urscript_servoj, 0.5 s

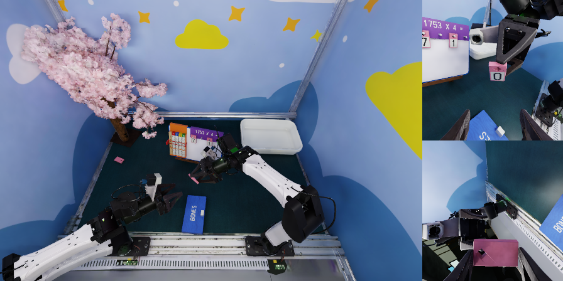R joints 33 87 72 -43 -58 45, 208 1 237, -23 86 -45, -5 -47 -88, 50. L joints -55 27 20 -3 0 -19, 157 81 226, 56 -81 -17, -74 -59 32, 57. Camera -135 -51 894, 63 -1 -78, 0 -100 1
servoj([0.5811, 1.5111, 1.2489, -0.7564, -1.0197, 0.7843]) # right
rq_move(123) # right
servoj([-0.9606, 0.4715, 0.3470, -0.0486, 0.0056, -0.3380]) # left
rq_move(105) # left

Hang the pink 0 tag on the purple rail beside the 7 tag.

servoj([0.5923, 1.5349, 1.2562, -0.7186, -1.1064, 0.8525]) # right
rq_move(230) # right
servoj([-0.9937, 0.4959, 0.3110, 0.1168, -0.0387, -0.3565]) # left
rq_move(102) # left
